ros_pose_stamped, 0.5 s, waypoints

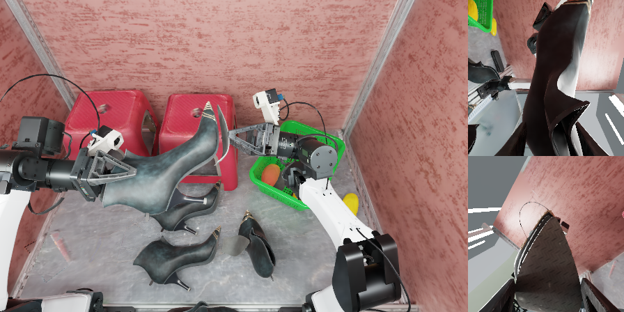R 278 -67 468, -3 96 26, 62 23 -76, 65. L 177 124 451, 0 -99 -12, -9 -12 99, 49. Camera -121 -69 891, 63 -1 -78, 0 -100 1
right_pose: {position: {x: 0.2778, y: -0.0667, z: 0.4678}, orientation: {x: -0.570, y: -0.210, z: -0.249, w: 0.755}}
right_gripper: {position: 0.0652}
left_pose: {position: {x: 0.1767, y: 0.1236, z: 0.4511}, orientation: {x: 0.747, y: -0.031, z: 0.031, w: 0.664}}
left_gripper: {position: 0.0489}

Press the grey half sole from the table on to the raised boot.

right_pose: {position: {x: 0.2798, y: -0.0447, z: 0.4698}, orientation: {x: -0.569, y: -0.216, z: -0.255, w: 0.751}}
right_gripper: {position: 0.0604}
left_pose: {position: {x: 0.1770, y: 0.1243, z: 0.4503}, orientation: {x: 0.748, y: -0.029, z: 0.032, w: 0.662}}
left_gripper: {position: 0.0056}
